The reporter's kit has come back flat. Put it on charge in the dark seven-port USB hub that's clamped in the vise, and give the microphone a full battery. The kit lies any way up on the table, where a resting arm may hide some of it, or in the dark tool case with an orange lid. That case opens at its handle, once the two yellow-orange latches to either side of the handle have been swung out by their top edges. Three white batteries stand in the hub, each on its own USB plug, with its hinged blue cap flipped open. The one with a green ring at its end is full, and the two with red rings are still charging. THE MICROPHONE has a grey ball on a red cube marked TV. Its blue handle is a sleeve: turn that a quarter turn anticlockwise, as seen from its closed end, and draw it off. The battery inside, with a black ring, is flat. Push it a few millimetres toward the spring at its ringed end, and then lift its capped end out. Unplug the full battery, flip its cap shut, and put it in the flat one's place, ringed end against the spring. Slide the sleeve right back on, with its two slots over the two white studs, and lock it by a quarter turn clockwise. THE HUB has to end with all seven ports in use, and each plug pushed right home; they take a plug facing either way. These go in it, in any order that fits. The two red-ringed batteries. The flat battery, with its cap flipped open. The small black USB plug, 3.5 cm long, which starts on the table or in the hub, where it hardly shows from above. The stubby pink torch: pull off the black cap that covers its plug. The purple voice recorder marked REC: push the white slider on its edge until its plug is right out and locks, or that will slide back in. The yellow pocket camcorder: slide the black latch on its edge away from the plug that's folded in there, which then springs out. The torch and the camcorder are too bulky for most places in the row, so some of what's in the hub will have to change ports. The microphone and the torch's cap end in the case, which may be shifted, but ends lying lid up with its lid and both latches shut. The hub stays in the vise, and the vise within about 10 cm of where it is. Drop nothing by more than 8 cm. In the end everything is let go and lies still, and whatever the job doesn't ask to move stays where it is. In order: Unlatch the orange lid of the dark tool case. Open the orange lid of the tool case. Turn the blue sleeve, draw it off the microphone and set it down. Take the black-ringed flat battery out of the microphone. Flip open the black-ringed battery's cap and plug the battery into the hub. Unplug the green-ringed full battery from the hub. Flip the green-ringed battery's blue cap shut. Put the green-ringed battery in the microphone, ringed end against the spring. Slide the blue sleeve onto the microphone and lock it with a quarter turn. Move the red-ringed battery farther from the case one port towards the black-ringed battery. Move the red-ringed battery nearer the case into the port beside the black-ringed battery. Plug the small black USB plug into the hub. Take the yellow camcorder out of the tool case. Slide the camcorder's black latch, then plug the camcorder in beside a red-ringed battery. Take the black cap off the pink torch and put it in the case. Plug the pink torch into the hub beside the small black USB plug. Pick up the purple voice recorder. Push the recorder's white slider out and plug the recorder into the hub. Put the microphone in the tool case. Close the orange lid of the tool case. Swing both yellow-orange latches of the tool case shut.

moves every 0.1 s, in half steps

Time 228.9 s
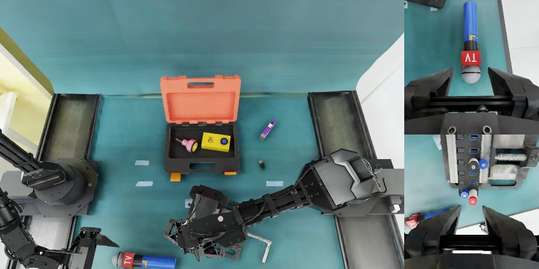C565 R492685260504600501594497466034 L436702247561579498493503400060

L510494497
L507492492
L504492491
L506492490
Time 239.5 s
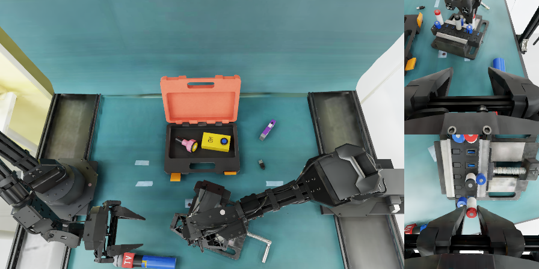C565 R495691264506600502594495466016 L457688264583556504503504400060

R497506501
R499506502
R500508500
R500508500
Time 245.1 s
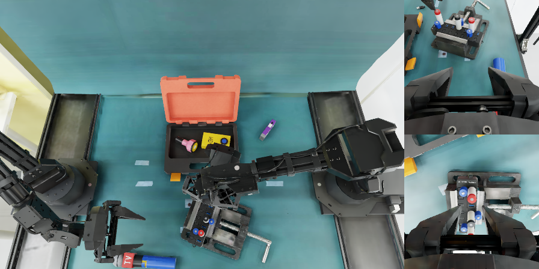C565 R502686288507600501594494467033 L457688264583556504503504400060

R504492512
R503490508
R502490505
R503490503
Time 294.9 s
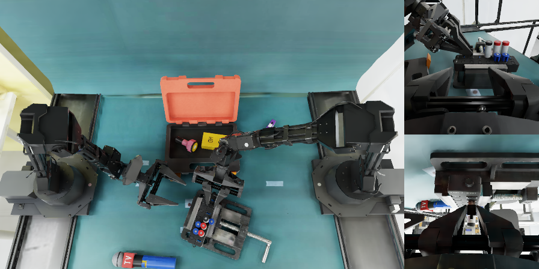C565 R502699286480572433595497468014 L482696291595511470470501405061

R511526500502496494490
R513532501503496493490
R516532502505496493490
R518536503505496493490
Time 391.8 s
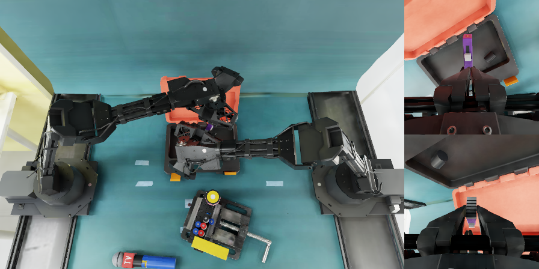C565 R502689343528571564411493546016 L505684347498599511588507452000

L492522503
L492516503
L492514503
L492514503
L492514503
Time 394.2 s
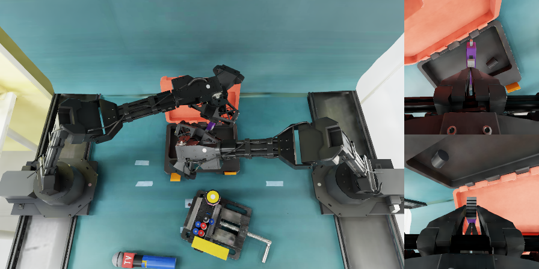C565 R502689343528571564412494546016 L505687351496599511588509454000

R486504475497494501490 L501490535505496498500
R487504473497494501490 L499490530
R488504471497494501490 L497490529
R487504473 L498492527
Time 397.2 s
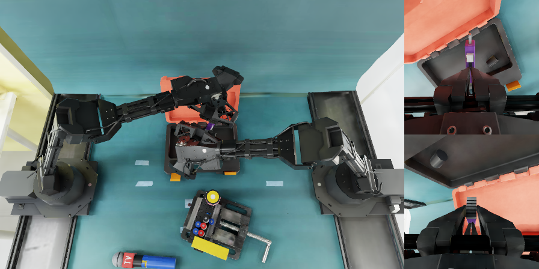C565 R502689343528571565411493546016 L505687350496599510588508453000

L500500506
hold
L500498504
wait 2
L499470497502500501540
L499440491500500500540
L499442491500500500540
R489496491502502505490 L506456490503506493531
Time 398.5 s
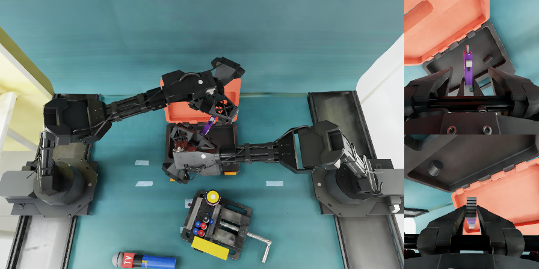C565 R497687337521572566416479550016 L506676350505599516585505448061

R450472443511506537490 L506490491506510490500
R452470444508508538490 L505494493506510491500
R454464443508508540490 L503496493505510493500
R459464442506508543490 L506492491508514490500
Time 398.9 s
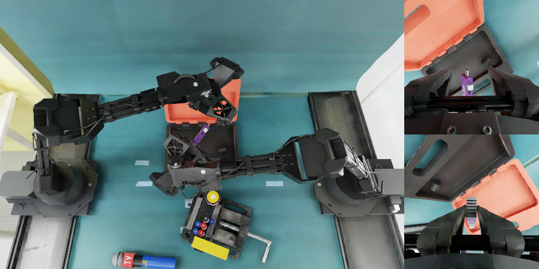C565 R490683327509572569426458553016 L507674349511598519583502444061

R459458440505508547490 L508490490512518486500
R461452437502508548490 L510492487512520486500
R465454436500508548490 L508494486510520485500
R468454435500506548490 L505498487510518487500
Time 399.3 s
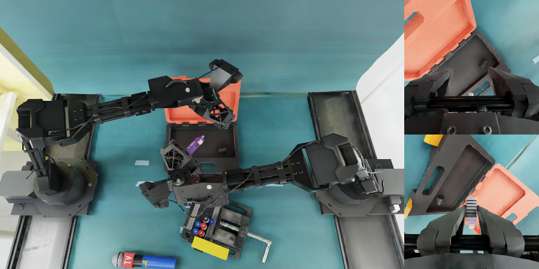C565 R485677316493572570444440556016 L508673348521595524576499435061

R471452439498508549490 L506498490509516489500
R475454438495508545490 L507500483513522484500
R479460440493508545490 L509504473517530479500
R483460439493508545490 L510508465521534476500
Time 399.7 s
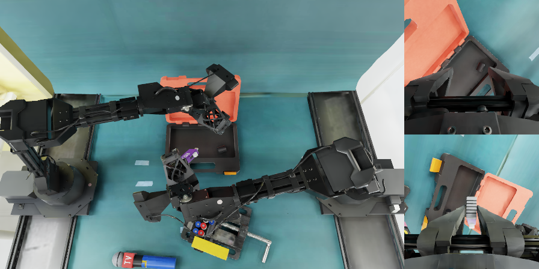C565 R481670305477570568466429562016 L509672346535589528567498425061

R487460441491508544490 L509514463521536476500
R490462440486506544490 L506516459519536475500
R494462441485506543490 L503522456519536475500
R497464443483506543490 L501526451519536475500
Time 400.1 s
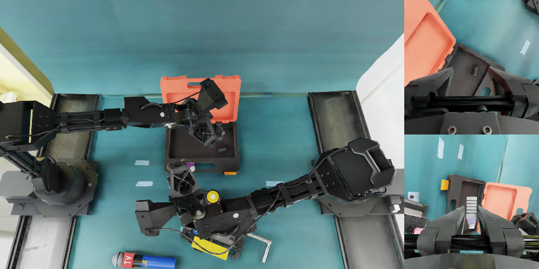C565 R480664294462568563489429570016 L510674339554579529549499413061

R497466443484506541490 L498530445519538475500
R501470444482506540490 L492534439517538474500
R503472445478506539490 L489536435514538476500
R506472448476506538490 L485542431512538475500
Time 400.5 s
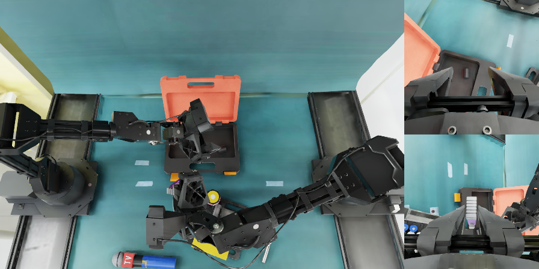C565 R480658285449565556509439579016 L509678329571566523528502404061

R509478450474504537490 L480546427512538475500
R514484456474504533490 L474544425510536476500
R515486457474504533490 L469544423508536475500
R511492472483502521490 L476534443504524484500
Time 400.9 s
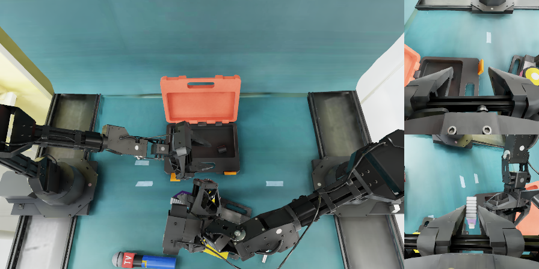C565 R484655278438562548523457587016 L505683317584553510508506401061

R514500476482502519490 L473534444502524484500
R519506480477504519490 L466538439501526481500
R516506481480502518490 L469536444500524485500
R522514483479502515490 L461542441499524487500
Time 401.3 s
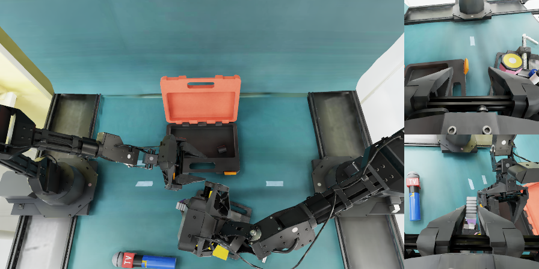C565 R487654275432561541530472591016 L500685308591542498495508400061

R529526488475502514490 L453550440497524486500
R530526490478502513490 L453550440497522486500
R536540502479502509490 L452546444493522484500
R540550512481504503490 L450546447491520485500
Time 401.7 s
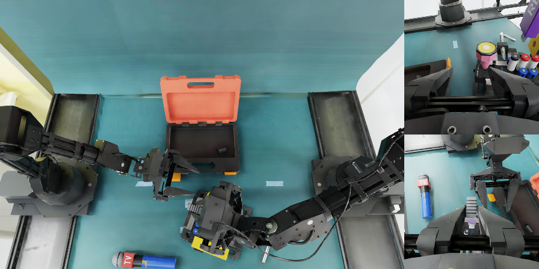C565 R494658274429562533534489593016 L493689298594530485482508402061

R542554515482504501490 L450544454490516487500
R530546516487504501490 L459538464492512493500
R517544516494502500490 L463536470493510495500
R507542516 L464536477493508497500
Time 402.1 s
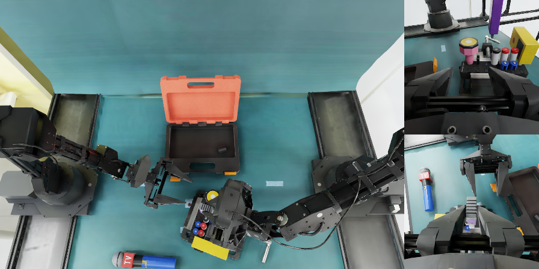C565 R500664276428564528535498594016 L488692292595520476475506403061

R501538513500502496490 L465534479492506499500
R500534511 L469534481494506500500
R498532510 L474530485494504500500
R499532508 L476530486495504502500
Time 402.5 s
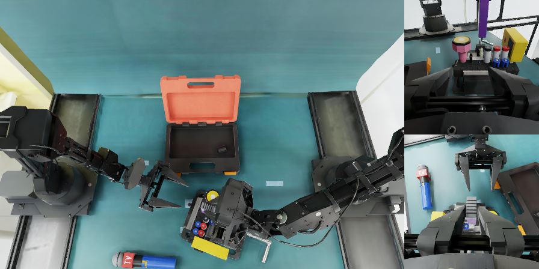C565 R501667276429564528535499593016 L484693289595515473472503404061

R498532510 L475530488495504502500
R499534508 L475530488497504503500
R499534508 L477530488497502503500
R496528509 L481528493
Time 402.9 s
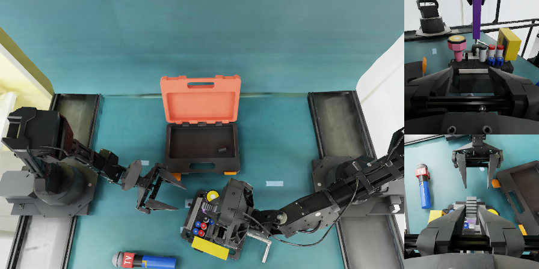C565 R501669276428564528535499594016 L482694287595512470470502405061

R494526509 L484526496498500506500
R495522507 L487526499499500508500
R495524507 L486526498499500508500
R495524507 L487526501499500508500
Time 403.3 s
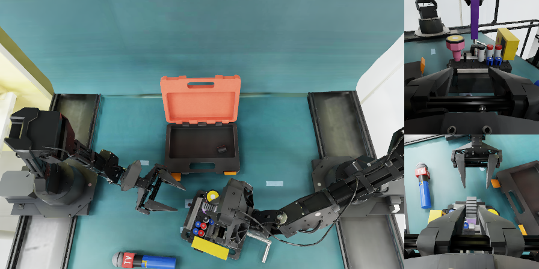C565 R501669277428564528535499594016 L482694287594512469469502405061

R494524509 L487524499499498508500
R496522505 L491518501
R499516502 L494512500
R499508502 L496506499
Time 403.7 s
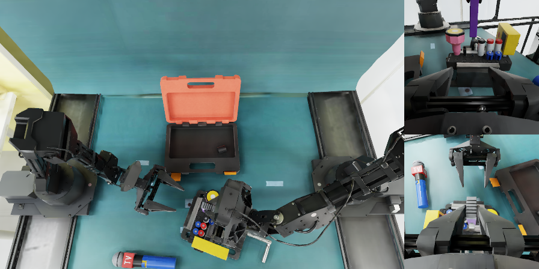C565 R501672277429565529536497593016 L481697287594514470470500405061

L497504497
hold
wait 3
R498502499499500502490 L491496490500486500500
R497504501499502504490 L484492481502472501500
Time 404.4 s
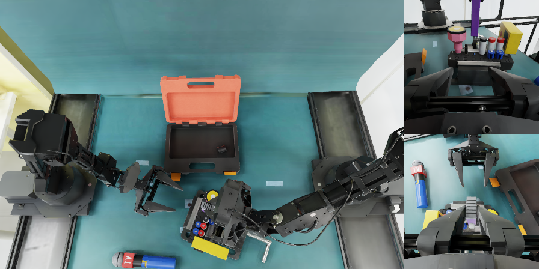C565 R501672277429565529536498593016 L480697286596515476475500403061

R500514500 L481490467501464498500
R500522500 L482486465501460498500
R501524498 L489488470501456498500
R502526501 L496490473500454500500
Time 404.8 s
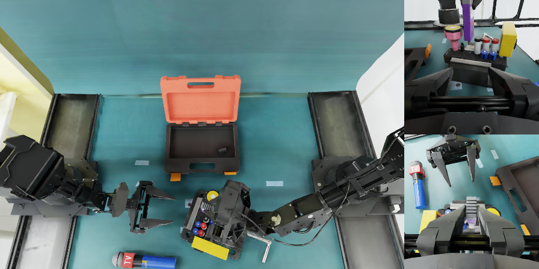C565 R500676278429564529537499593016 L477697279599516498498502400061

R501524498 L506492474498456499500
R501522498 L512492477496460499500
R501518498 L515494480494468498500
R501512498 L511498489496480499500
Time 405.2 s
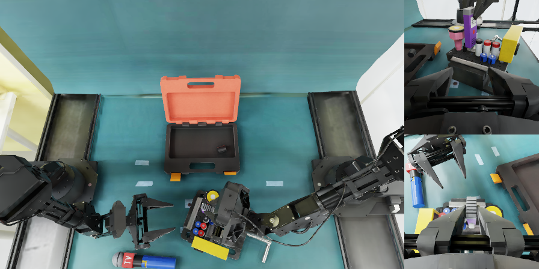C565 R501679278429564529537498593016 L477696276597516519518502402061

R501506498 L513500490496484499500
R501506496 L513500490496484499500
R501504498 L514500482496484499500
R501504498 L515498480498484499500
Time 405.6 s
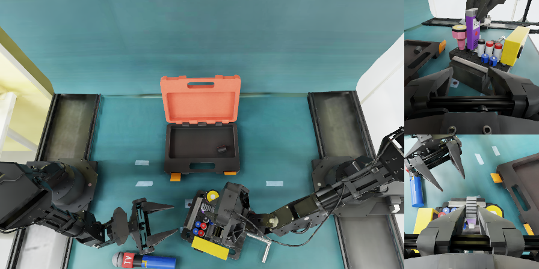C565 R500680278429564529537498593016 L478697275595516528528502404061

R501506498 L515500480498484499500
R503504499 L512498486496488499500
L509498489496494499500
L507496492
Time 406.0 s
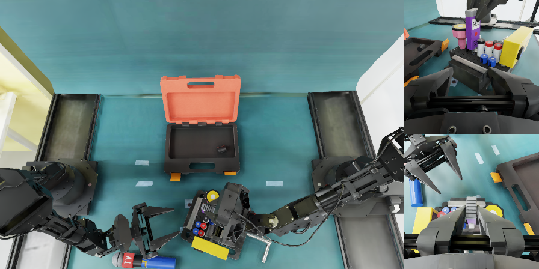C565 R501681278429564529537498593016 L479697274592516535535502406061

L507496492
L506496491
L507494492
L505498493
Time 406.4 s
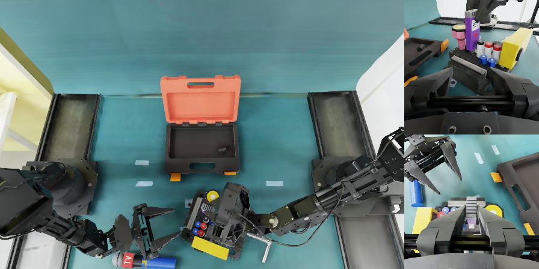C565 R501681278429564529537498593016 L480697273592516535535501406061

L504498495
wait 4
R499500497
R500500496
R500502496
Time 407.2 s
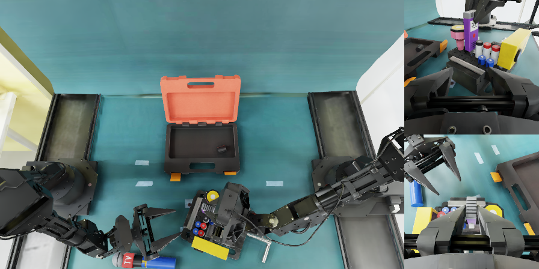C565 R501681278429564529537499593016 L480697273593516534535501406061

R500504496
R499506497
R499506497
R501508498
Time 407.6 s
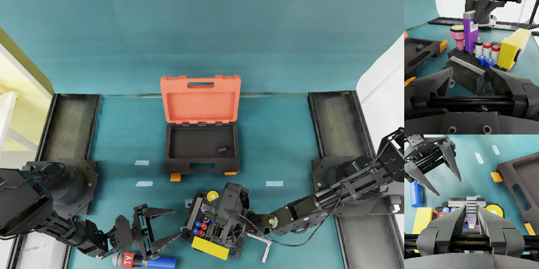C565 R501681278429564529537499593016 L480697273593516534535501406061

R501508496
R501510496
R501512496
R501508496
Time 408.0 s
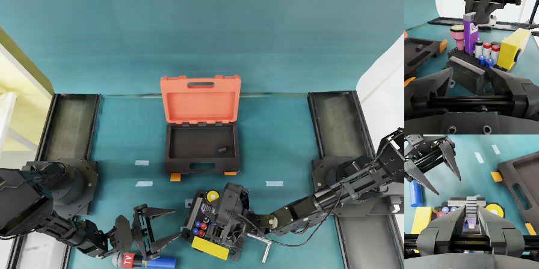C565 R501682278429564529537499593016 L480697273593516534535501406061

R501506498
R500506496
R499506497
R501506498
R501506498
R501506498
R501506498
R501506498
R501508498
R501510498
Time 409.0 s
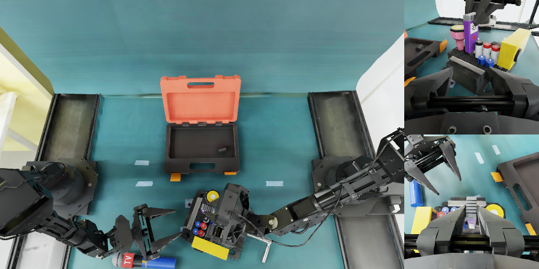C565 R501682278429564529537499593016 L480697273593516534535501406061

R501512498
R503510499
R503506499
R503506499
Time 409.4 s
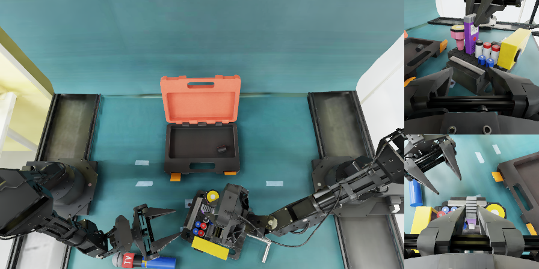C565 R500683278428563529537499593015 L480697273593516534535501406061

R503506499
R502506501
R502506501
R502506501
R502506501
R502506501
R503506499
R507514499502500501490
R509524499
R511532500501498496490
R513536501502498494490
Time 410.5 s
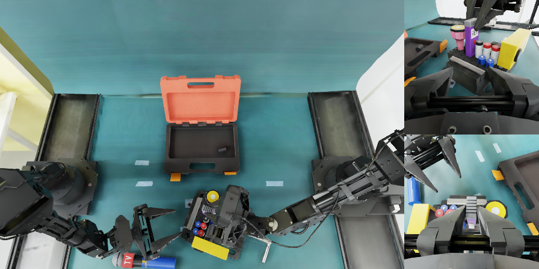C565 R501685278428562529536498593016 L480697273593516534535501406061

R514536502501500492490
R518542503500502489490
R516538502500502489490
R516538504500502489490
R510524502500502494490
R504510501501500498490
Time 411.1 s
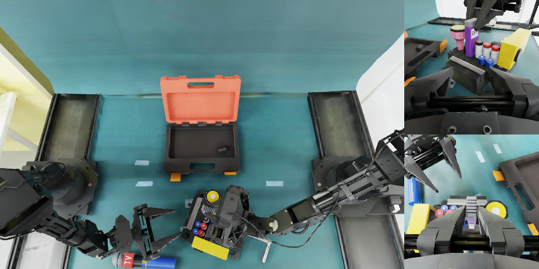C565 R501685277427562529536498593016 L480697273593516534535501406061

R500500500500500500490
R498494499499500502490
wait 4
R501498498500500500514
R501498498500500500508
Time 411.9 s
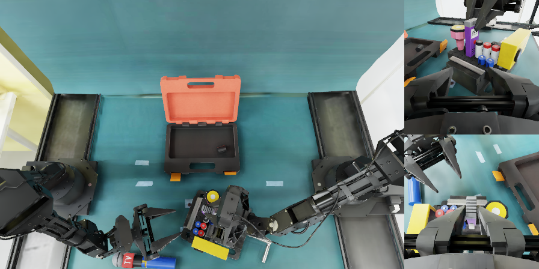C565 R501685277427562529536499593021 L480697273593516534535501406061

R500498500500500500506
hold
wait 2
R521480491 L496496488488510504500
R544460483 L492490477477520508500
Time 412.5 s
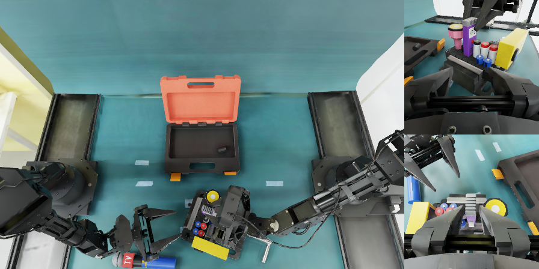C565 R503684277428563529536498593024 L480697271594518530531497405061

R536460485 L492490484480516507500
R544456488500500504500 L491492485482514508500
R553452491501500507500 L488492487479516509500
R554450489501500509500 L488492487479516509500
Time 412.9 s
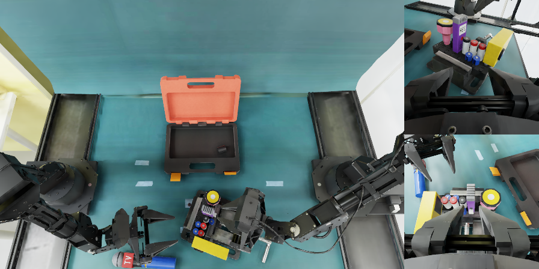C565 R511678274426561529536498593024 L479695267595526517521486403061

R562456497501502509500 L488490487478514511500
R570462509501508509500 L484494485478516513500
R571466516503508510500 L484494485480516511500
R572472525505510509500 L484494485480516511500
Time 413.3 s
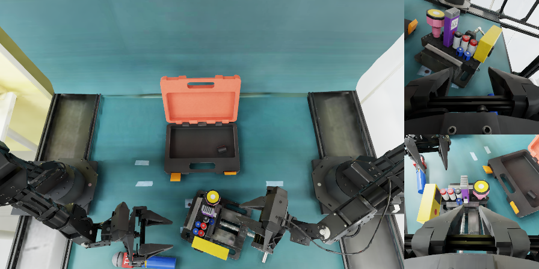C565 R523672275425557532539500592024 L476694263594534504513474404061

R573480534505512509500 L481494484480516513500
R569484538505512509500 L481494484481516514500
R566490546507512509500 L480496481481516514500
R564492550509514510500 L477496482482516517500
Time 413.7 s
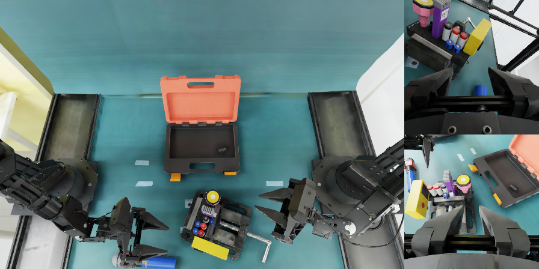C565 R536670281425553539546500589024 L473692258591541490506463407061

R561494551509514510500 L476496484482516517500
R561494553509514510500 L473498482484518517500
R561494557510514513500 L471500482486518518500
R559496556510514513500 L471500480488518519500
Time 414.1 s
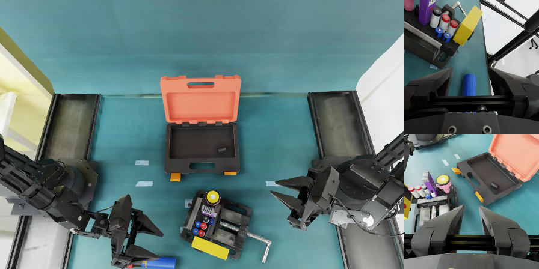C565 R547669290425546548554501584024 L469691254584548475500453412061

R537498537508508507500 L464500477488520523500
R513500516506502502500 L455502473488524530500
R502500505 L448504473493526534500
L446508474501526535500
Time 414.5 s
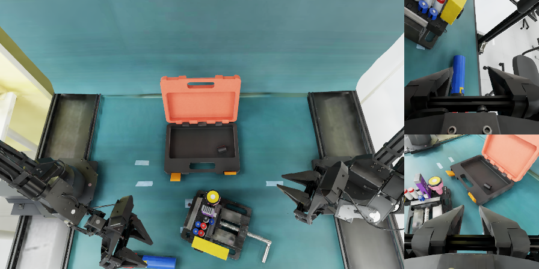C565 R550668293425544550556501583024 L460692249570560460498446416061

L447512476509524536500
L451508476512524535500
L456510480519520533500
L459512484524520531500
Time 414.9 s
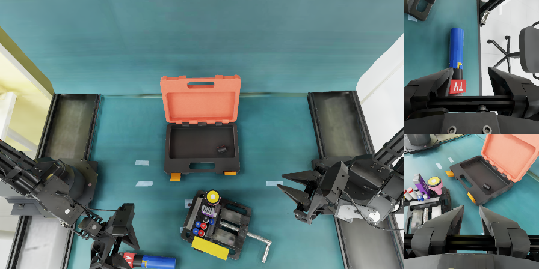C565 R550669294425544550556500583024 L451695246549576458498452412061

L463516489533518526500
L463516489533518524500
L469520492537516521500
L474524496537512521500
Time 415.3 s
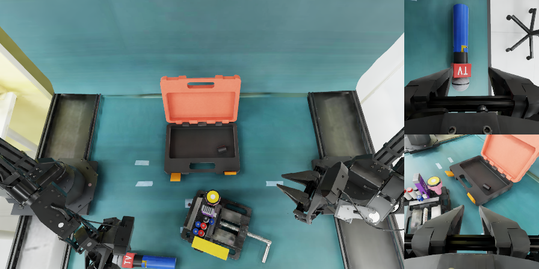C565 R550669294425543550556500583024 L444699245533590471496471404061

L484514496525508512500
L488514497524506510500
L492514499525506508500
L490514498525506508500
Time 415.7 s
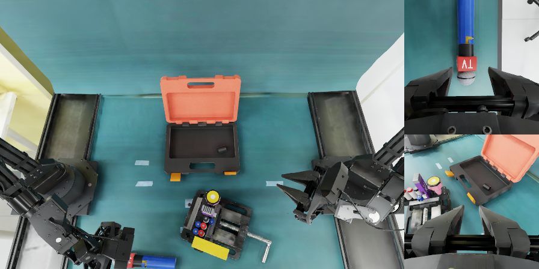C565 R550669294425543550556500583024 L441702246526595484494486401061

L493508495517504505500
L494508498517502505500
L496510499519502506500
L494512500522504505500
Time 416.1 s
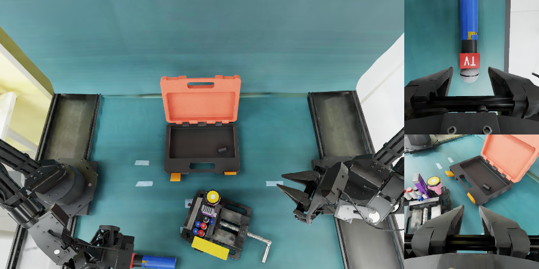C565 R550669294425543550556500583024 L439704246522597495493497400061

L494512500522504505500
L497506497514502503500
L500502496
L503498497
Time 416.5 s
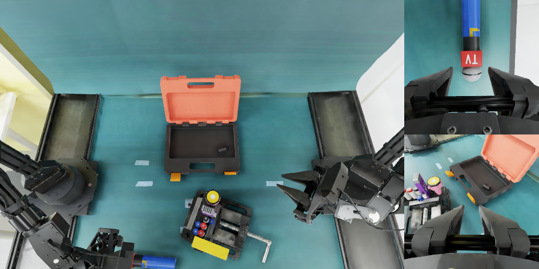C565 R550669294425543550556500583024 L438705247521598502491504400061

L501500496
L503500497
L503498497
L501498496
hold
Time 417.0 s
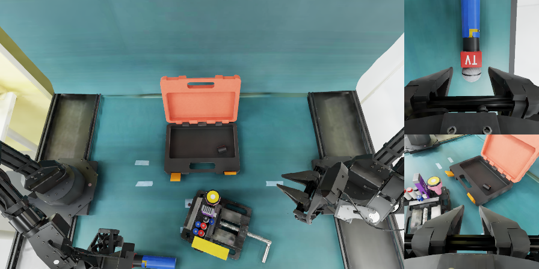C565 R550669294425543550556500583024 L439705246521598502491504400061

hold
hold
L505518498
L510534496
L514538497
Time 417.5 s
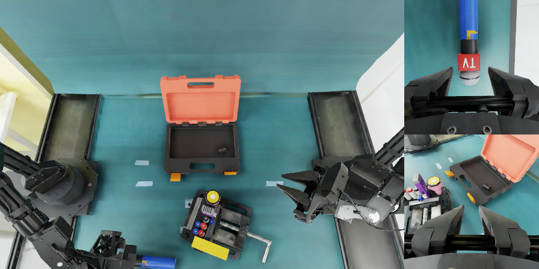C565 R550669294425543550556500583024 L439709245521598502491504401061

L508526501
L506522507
L505522509
L506524511
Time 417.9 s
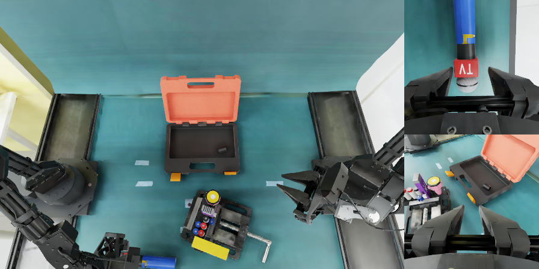C565 R550669294425543550556500583024 L441712244521598501490504401061

L504524510
L502524512
L500522511
L501522513
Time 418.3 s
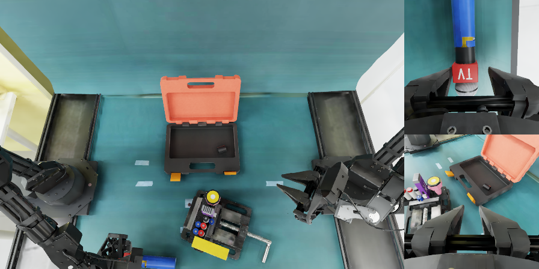C565 R550669294425543550556500583024 L442715244521598501490503401061

L500518515
L498512514
L497508514
L497506514
